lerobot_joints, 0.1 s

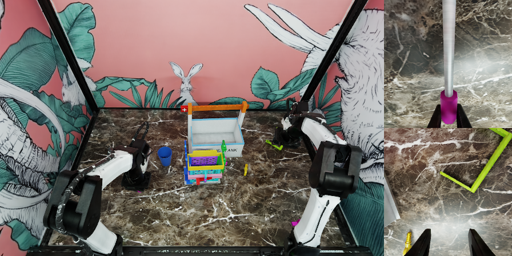R joints -10 115 92 -51 -8 5, 438 -355 100, 28 9 -96, -21 -97 -15, 47. L joints -13 90 53 -54 0 -9, 239 246 55, -3 0 -100, -8 -100 0, 16. Camera -136 48 887, 64 -1 -76, 0 -100 1
{"right_j1.pos": -9.7, "right_j2.pos": 114.6, "right_j3.pos": 91.6, "right_j4.pos": -51.5, "right_j5.pos": -7.6, "right_j6.pos": 4.5, "right_grip.pos": 50, "left_j1.pos": -13.1, "left_j2.pos": 89.6, "left_j3.pos": 52.7, "left_j4.pos": -53.7, "left_j5.pos": -0.3, "left_j6.pos": -9.0, "left_grip.pos": 18}

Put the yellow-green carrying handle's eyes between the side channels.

{"right_j1.pos": -11.1, "right_j2.pos": 121.3, "right_j3.pos": 100.3, "right_j4.pos": -51.5, "right_j5.pos": -1.8, "right_j6.pos": 15.4, "right_grip.pos": 49, "left_j1.pos": -13.2, "left_j2.pos": 89.7, "left_j3.pos": 52.9, "left_j4.pos": -53.8, "left_j5.pos": -0.3, "left_j6.pos": -9.1, "left_grip.pos": 4}
